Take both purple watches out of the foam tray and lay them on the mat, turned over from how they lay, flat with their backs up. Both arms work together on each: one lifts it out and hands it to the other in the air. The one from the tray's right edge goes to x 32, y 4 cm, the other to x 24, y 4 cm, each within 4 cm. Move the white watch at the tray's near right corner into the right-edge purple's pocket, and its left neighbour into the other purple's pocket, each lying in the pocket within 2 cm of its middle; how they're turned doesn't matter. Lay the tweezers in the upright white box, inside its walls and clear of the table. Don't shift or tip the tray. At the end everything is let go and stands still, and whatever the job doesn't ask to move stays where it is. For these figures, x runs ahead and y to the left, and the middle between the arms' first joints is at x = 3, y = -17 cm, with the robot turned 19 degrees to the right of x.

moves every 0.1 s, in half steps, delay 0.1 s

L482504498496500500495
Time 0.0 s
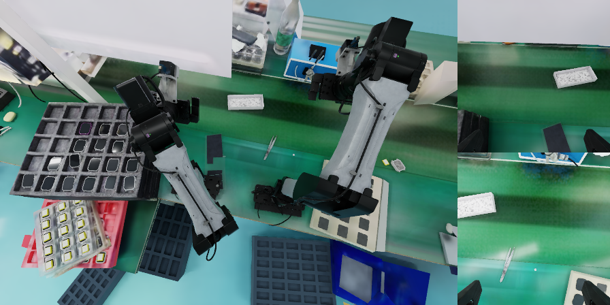C570 R576616339509588547599499484095 L467617337515556581598500482094

L461510496494498501495
L439514495490500501492
L439514493490506501492
L441510491492512501492
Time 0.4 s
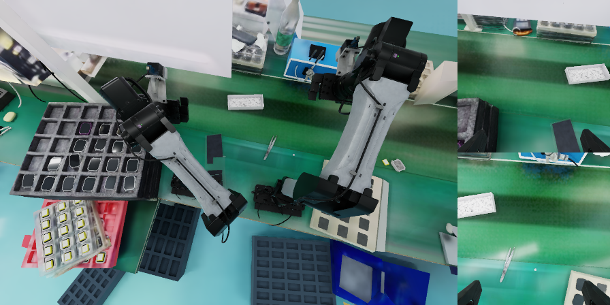C570 R576616339509588547599499484095 L458620337509560579599498490088

L473502493496516502492
L473500493498516504492
L465500492496514504492
L443502491494510503492
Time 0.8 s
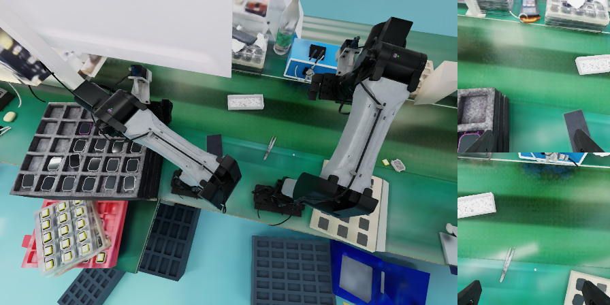C570 R576616339509588547599499484095 L446624336510567574599497490074

L457500495496508500492
R496508496500502500495 L457506495496508500492
R491516495500502500495 L453506493494506503492
R487520491500504500492 L437502491493504505492
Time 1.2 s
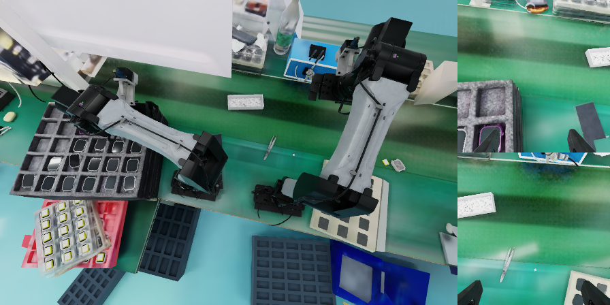C570 R576617339508588546599499484092 L435627335511571570599496489063

R487508491502502500492 L451504494492504503492
R481518488504506500492 L448508490490502501492
R474534483502510500492 L444508488490500503492
R467552476500512500492 L426510488488500503492
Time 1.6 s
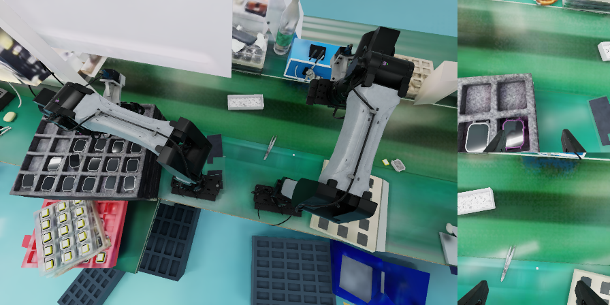C570 R574622337509589544599499483081 L424629335510574567599497489051

R478532484504510498492 L447510490490500501492
R480534486506514497492 L445510490488500501492
R476542487506516497492 L440508489488500501492
R467558480502516500492 L424510489486498502494
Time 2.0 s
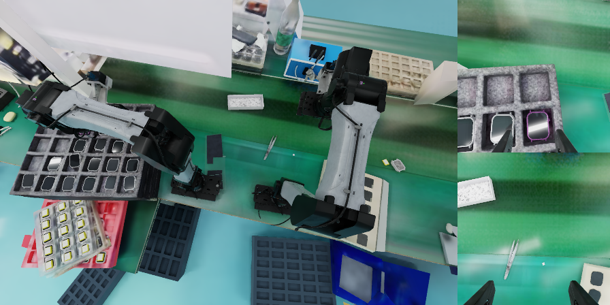C570 R568630333510590543598499480069 L413632334508578562599498490039

R478538484504514500492 L446512488488498499500
R480536486506516499492 L448514488488498497500
R478542486506518499492 L442512487488498499500
R469558479504518500492 L424512487486498500500
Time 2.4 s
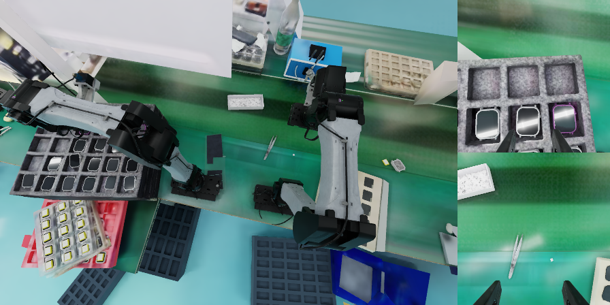C570 R563639330511590541597499476057 L401634333506582557600499492035

R480542484504518500492 L446514486488498497500
R482540486504520500492 L450516488487498495500
R480544486506520497492 L448514486485498496500
R471558479504520498494 L430514486485498496500
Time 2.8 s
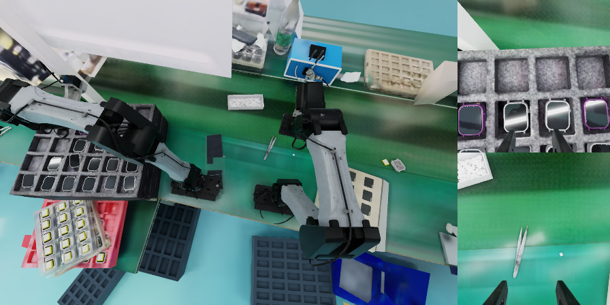C570 R558649326513591540596499471045 L389637333503585552600500493035

R482542484504518500500 L450516486487498493500
R484540488504520500500 L454520483487496493500
R480544486506522499500 L454518481485496496500
R469560477504520498500 L434516484486496500500
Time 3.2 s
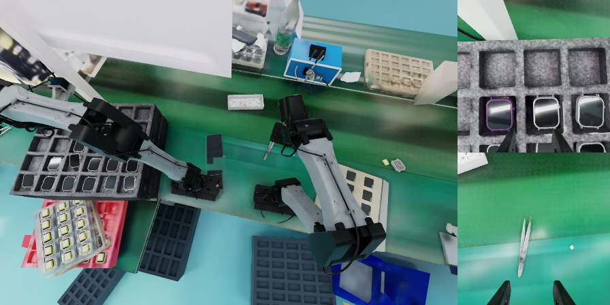C570 R554656323514591538594499467041 L379640332502588547600501495035

R482544484504520500500 L452518483487496495500
R489540489506522499500 L468524484489498493500
R489540493506522499500 L482522484491498493500
R484548488504518498500 L480518486491498495500
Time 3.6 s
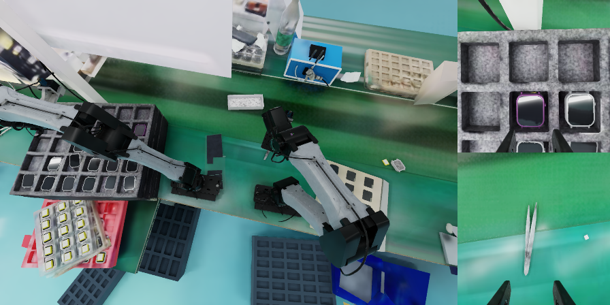C570 R548667319516592536593499462041 L367643331497591542600505496035

R489540491504516498500 L482516486494498497500
R496532500506516497500 L493518489495498493500
R503524506506514497500 L503520490495498491500
R505522507506510497500 L507518491497500490500
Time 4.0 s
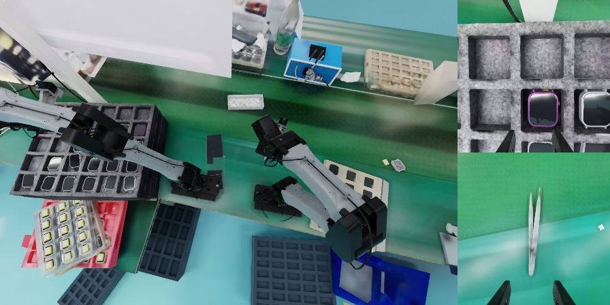C570 R545674317517592534591498458041 L363645331496592540600506497035

R505518507504508498500 L509516491497500488500
R505516506504506496500 L509516493499500488500
R505512506504504496500 L509516493499500488500
R509512505502504496500 L511516493499500488500
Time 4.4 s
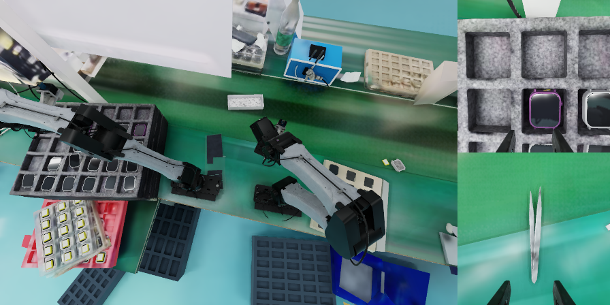C570 R544677318518592535589499455041 L362647330497592539600504497035

R511512507 L511514493499500490500
R513512507 L511514493499500490500
R510508503 L511512493499500490500
R508504499 L511512493499500490500
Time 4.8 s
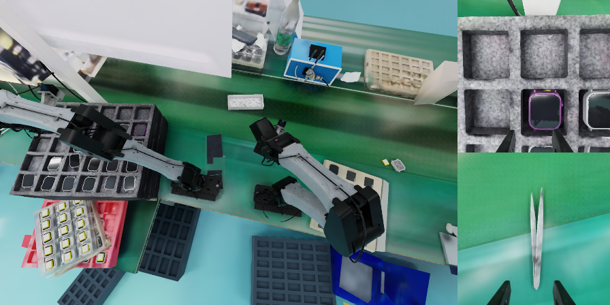C570 R544679319518592535589500454041 L362647330498592539600504497035

R508502497 L511512493499500490500
R510502497499500494500 L511512493499500490500
R509502495499500494500 L511512493499500490500
R509502495499498494500 L511510493499500490500
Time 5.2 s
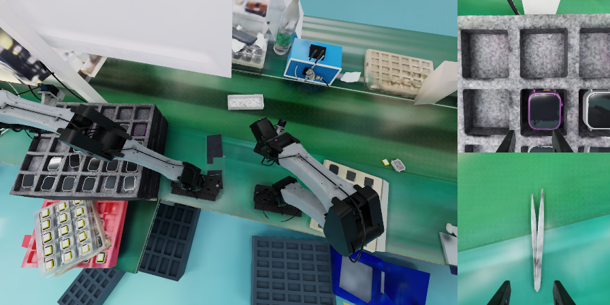C570 R544680319518592536589500454041 L363648330499592538600502497035

R508500497 L510504497499500494500
R506498497 L506498499
R504498498 L504494502
L502494502
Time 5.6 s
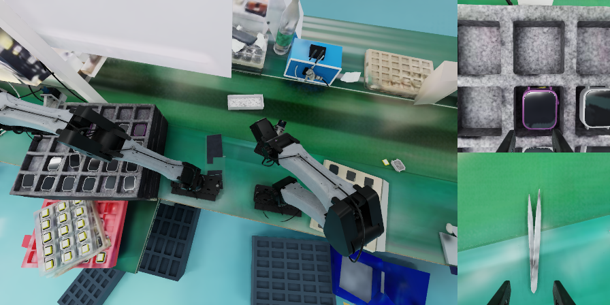C570 R545680319520591536589499454041 L364650329502593537600499497035

L500494502
L500494502
L500494502
L500494502
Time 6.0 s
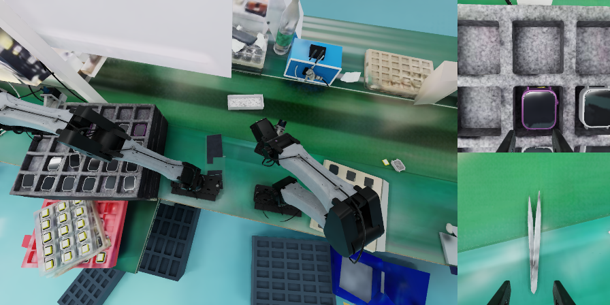C570 R545679319520591536589499454041 L364650329502593537600498497035

L500494502
L500494502
L500494502
L500494502
L500494502
L500494502
L500496502
L500496502
L500496502
L500496502
L500496502
R505514509 L500496502
R510530519 L500496500
R516546530
R511550541
R499530540507496505500
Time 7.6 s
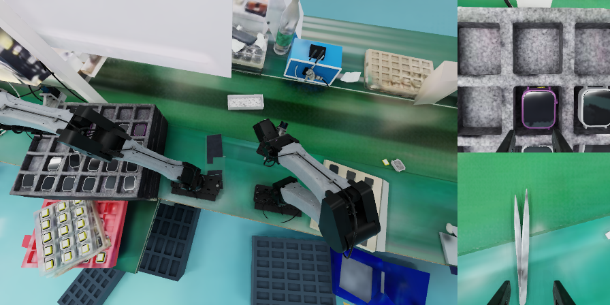C570 R549685319523592532588494452041 L364649329502593538600499497035

R492518539509494507500
R490512537509494507500
R492516531507496507500
R495520525505496506500
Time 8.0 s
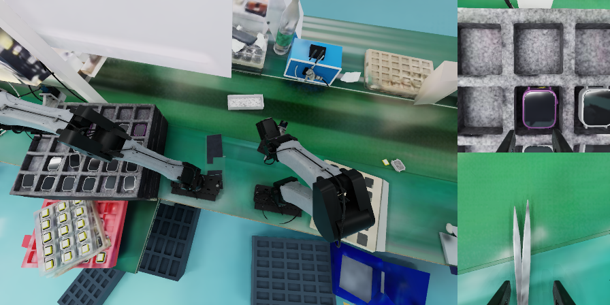C570 R551689323523591533588495453041 L364649329501593538600500497035

R492512521505496506500 L506512499
R490504519505498506500 L508520499
R490500515505498506500 L508520499
R489500513503498506500 L502516502
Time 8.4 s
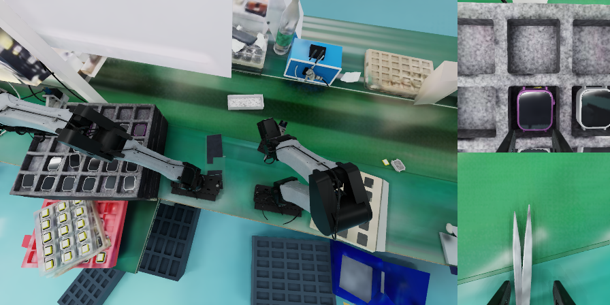C570 R551691325523591534588496453041 L365651329503593538600498497035

R489500511503498506500 L498514502
R491500509 L500516500
R493500509502498504495 L498516500
R495498507502500502495 L496518500
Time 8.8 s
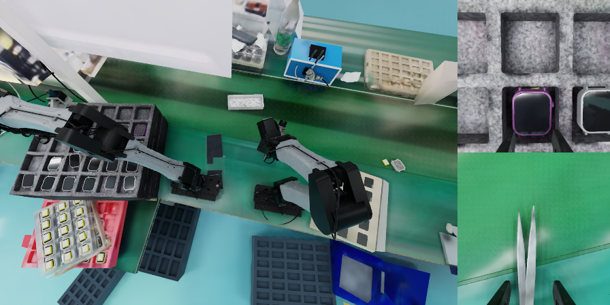C570 R550691325521591535589497454040 L366653329503593538600498497035

R496500504500500502492 L496512500
R498498502500500502492 L496508500
R498498502502500500492
R498496504502500500492
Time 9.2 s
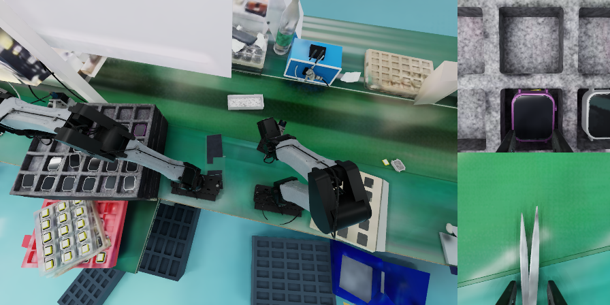C570 R550692326520592535589498454029 L365655329502593538600499497035

R500496502502500500492
R502496502502502500492
R500496502502500500492
R500498502500500500492
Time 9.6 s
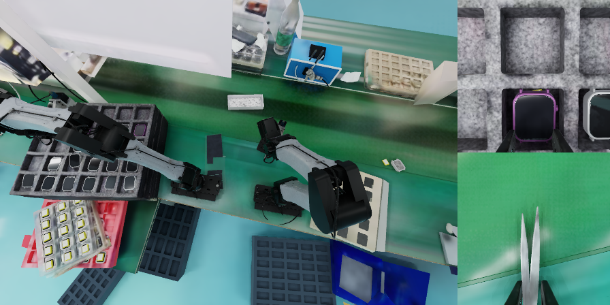C570 R550691326520591535589498454018 L365655329502593538600499497035

R500498502500500500493
R500498502500500500494
R500498502500500500495
R500498502500500500495
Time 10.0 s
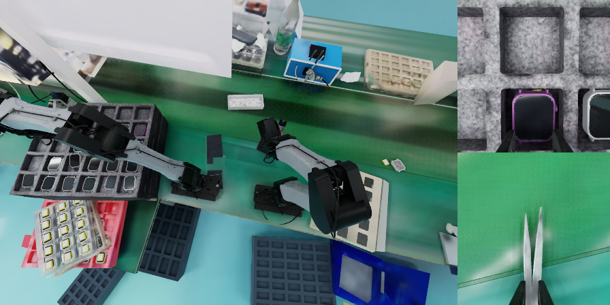C570 R550691326520591535589498454013 L365655329502593538600499497035

R500498500500500500506
R500488500
R500478500
R500454500
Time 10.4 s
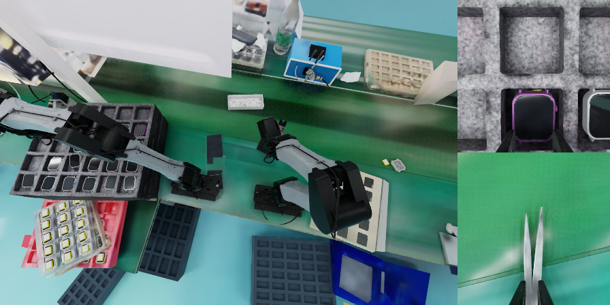C570 R550691326520591535589499454013 L365655329502593538600499497035

R500438498
R500434498498496498500
R500442498494490497500
R496468504489476495500
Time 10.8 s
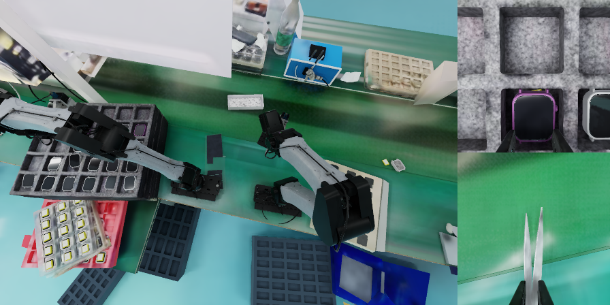C570 R549680329518590540589502455013 L365655329502593538600499497035

R490486515489464495500
R483500528492452497500
R475506541492444499500
R470502554498438500500
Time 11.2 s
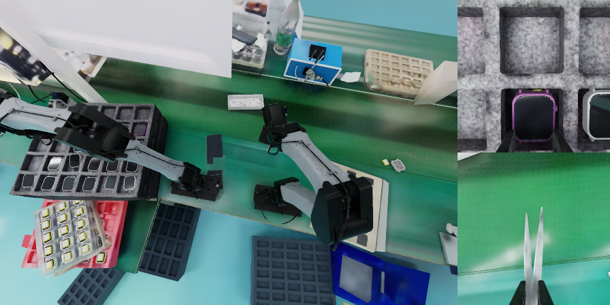C570 R548677332515591538595498469013 L365655329502593538600499497035

R465498562502436502500
R463496565504434504500
R461496567504434504500
R461496567504434504500
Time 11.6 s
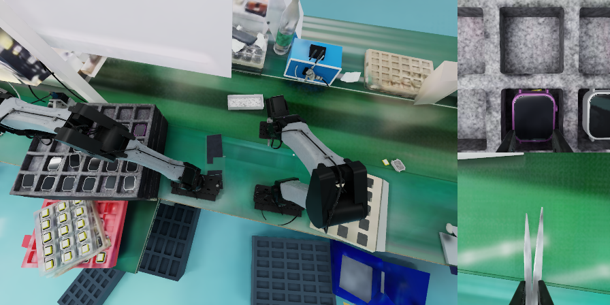C570 R545677340504592539600497496013 L365655329502593538600499497035

R459496565504434504500
R461496563505434506500
R461498561505434506500
R461498559505434506500
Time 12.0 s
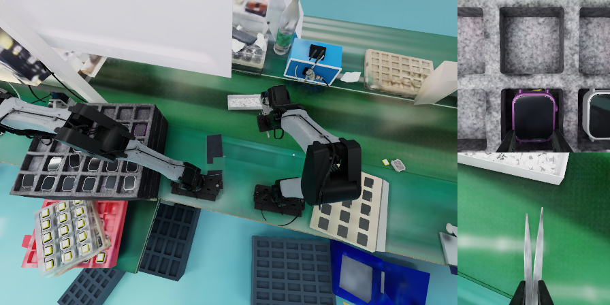C570 R542677349493592538597497525013 L365655329502593538600499497035

R460500557503432506500
R460500555503432506500
R462502551501434506500
R461506543499434506500
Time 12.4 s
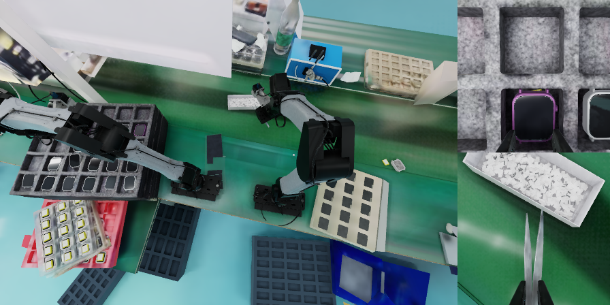C570 R538676360482592536585496552013 L365655329502593538600499497035

R462508539497434506500
R462508535495434507500
R461510533495434507500
R461510529493434507500 L500500500500500500508
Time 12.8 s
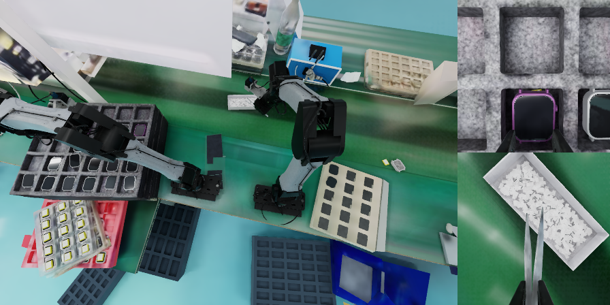C570 R534676370473591530566495575013 L365655329502593538600499497035

R463512526491434507500 L502502500500500500508
R465514524491436507500 L502502500500500500505
R466514520489436507500
R467514514489438507500 L498506500
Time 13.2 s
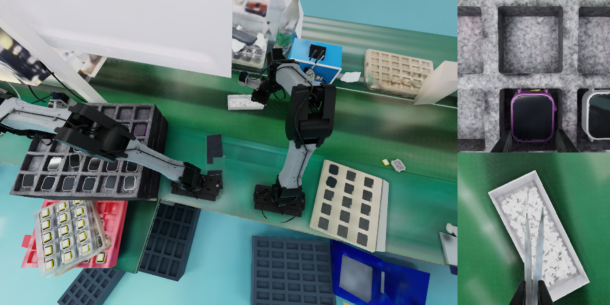C570 R529675381466591522541493591013 L366656329502593538600499497042

R468516506487444508500 L498510500
R471516495485452508500 L496512500
R474520487485460508500 L496510500
R478524482483468508500 L496508500
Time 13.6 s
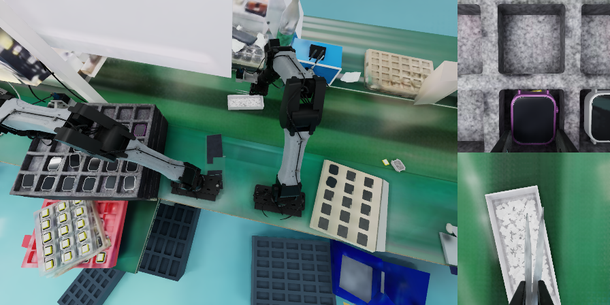C570 R527675388463592514517492598013 L366656329502593538600499497042

R478526480483474508500 L496510500
R478526482483476508500 L496510500
R477522478485482508500 L496510500
R479524476485486508500 L496510500
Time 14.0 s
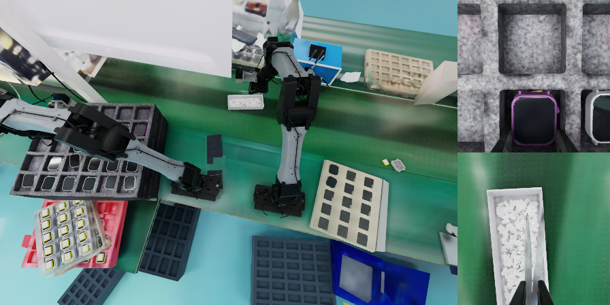C570 R527676390462592509505493600013 L365657329502593538600499497042

R479528474485490510500 L494512501
R477530478487490510500 L494514501
R478530480487492510500 L496514500
R478524480487494510500 L496514502
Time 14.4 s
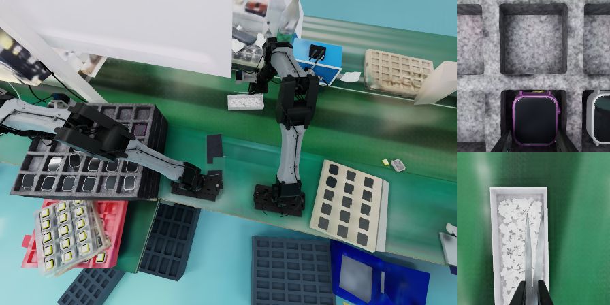C570 R526678390462592506501494600013 L365657329501592538600500497042

R478520480487496510500 L496512502
R478516480489496509500 L496512500
R478516480489496509500 L496512500
R480516480487496510500 L496512500
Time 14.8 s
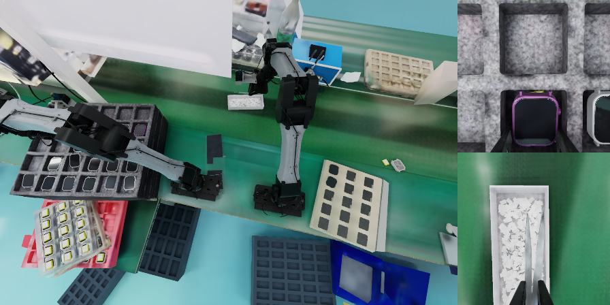C570 R526678390462592506501494600013 L365657329501592538600500497042

R482516480489498507500 L498512502
R488512485491500505500 L498512500
R495504491 L498510500
R499502494 L498510500
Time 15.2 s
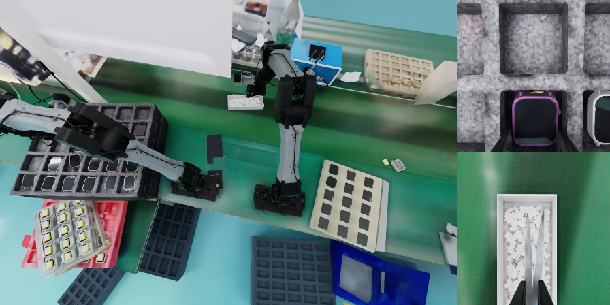C570 R524680388458591502499498600013 L365657329501592538600500497043

R502502496 L500508500
R504502496 L498508500
R504504498 L500506498
R504504498 L500506498
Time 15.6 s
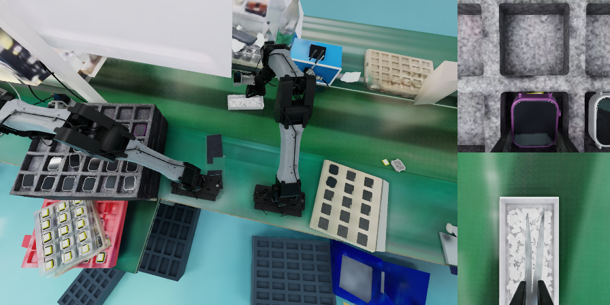C570 R523680388458591501499499600013 L365657329502592539600500497043

R504502498 L500506498
L500506498
L500504498
L500504498
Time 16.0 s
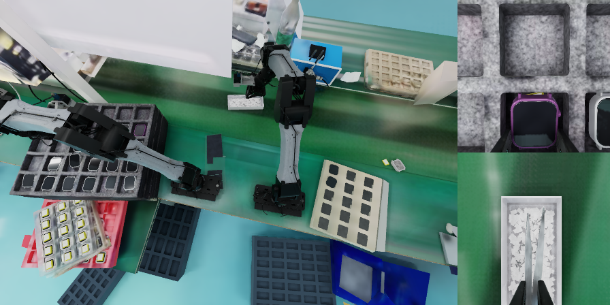C570 R523681387458591500499500600013 L365657329502592539600499497043

L500504498
L500504498
R502498502 L498504498
L498504498
R500498504 L498504498
R500496504 L498504498
R500496504 L498504498
R496512504504498500500 L498504498
R490528503 L498504498
R492536501 L498504498
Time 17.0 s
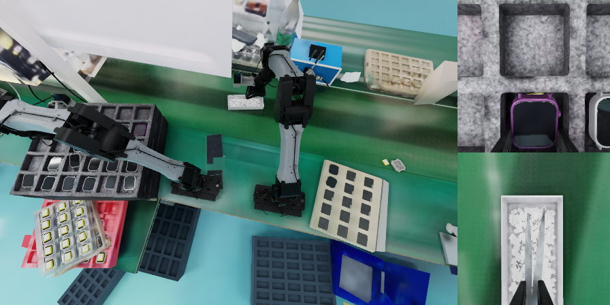C570 R523682387458591500500500600013 L365657329502592539600499497043

R493534505 L498504498
R493530507 L498504498
R493532507 L498504498
R492528503 L498504498
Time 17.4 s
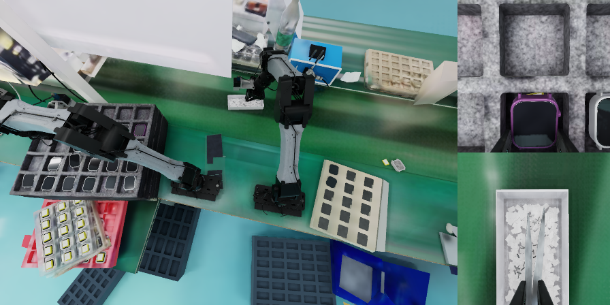C570 R523686387458591501500499600013 L365657329502592539600499497043

R492520503 L498504498
R492516503500496498518 L498504498
R492514501498496498518 L498504498
R494514501498496498512 L498504498
